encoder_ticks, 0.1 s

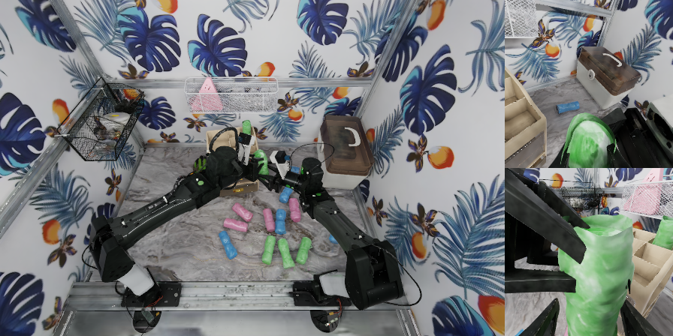R joints 14 77 50 19 -48 -6, 353 -92 285, 47 88 -10, 88 -47 -1, 61. L joints -48 95 87 -7 -3 -17, 360 -86 338, 67 -69 -28, -63 -73 27, 26. Camera -116 -58 886, 62 0 -78, 0 -100 0
2204,2922,2620,2260,1502,1979,61,1497,3132,3042,1967,2019,1855,26

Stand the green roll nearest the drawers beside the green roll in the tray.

2179,2894,2605,2238,1479,1978,62,1501,3146,3062,1982,2029,1855,0
